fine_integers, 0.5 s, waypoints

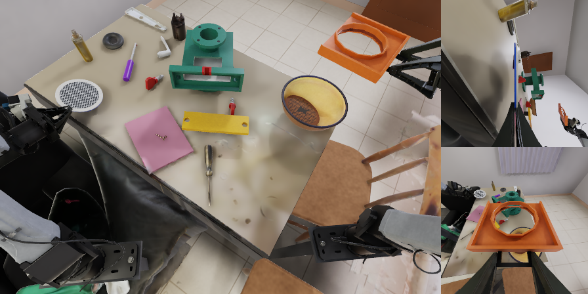R 274 -322 322, 64 61 -47, 70 -71 2, 52. L 408 436 50, 78 -60 -19, 1 -29 96, 4. Camera -26 46 605, 46 -7 -89, -8 -100 4
27402,-32220,32247,-22263,-9232,-13510,5186,40847,43585,4967,17286,6223,8160,372

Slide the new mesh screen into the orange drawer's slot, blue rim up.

27399,-32216,32245,-22260,-9220,-13497,1170,40348,36859,9642,17947,2244,9556,0
